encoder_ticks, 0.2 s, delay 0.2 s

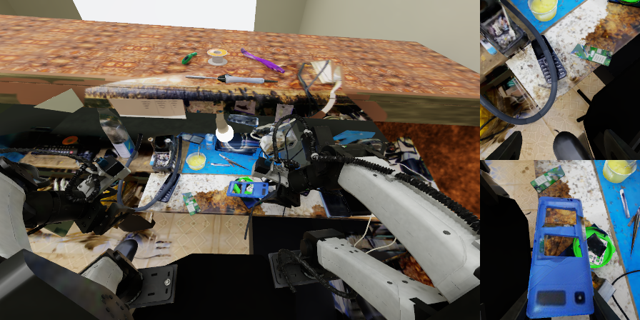R joints 1 52 36 -56 -37 -69, 173 -128 114, 24 60 -76, 96 -28 8, 49. L joints 44 54 43 -76 38 90, 163 246 135, 46 -41 -79, -72 -70 -6, 74. Camera -83 1 553, 65 -12 -75, -12 -99 5
2055,2642,2456,1412,1631,1264,49,2554,2664,2537,1183,2479,3077,74

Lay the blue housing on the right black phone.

1746,2685,2644,1009,1885,834,34,2664,2710,2587,1112,2467,3127,75
